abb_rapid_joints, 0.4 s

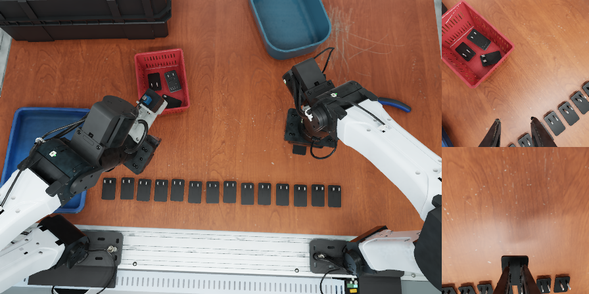R joints 29 88 59 -55 5 36, 252 -178 80, 12 -2 -99, -12 -99 0, 14. L joints -36 59 40 -37 -1 0, 220 143 131, 46 -32 -83, -58 -82 0, 30. Camera 8 4 855, 26 -1 -96, 4 -100 2
T_ROB_R: MoveAbsJ [29.2,88.4,59.2,-55.0,4.7,35.5], vmax, fine, tool0;
T_ROB_R: g_MoveTo 14.1;
T_ROB_L: MoveAbsJ [-35.6,58.6,39.9,-36.7,-0.5,0.0], vmax, fine, tool0;
T_ROB_L: g_MoveTo 30.2;

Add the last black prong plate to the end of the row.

T_ROB_R: MoveAbsJ [23.0,77.1,47.5,-54.9,3.2,26.3], vmax, fine, tool0;
T_ROB_R: g_MoveTo 6.5;
T_ROB_L: g_MoveTo 30.3;
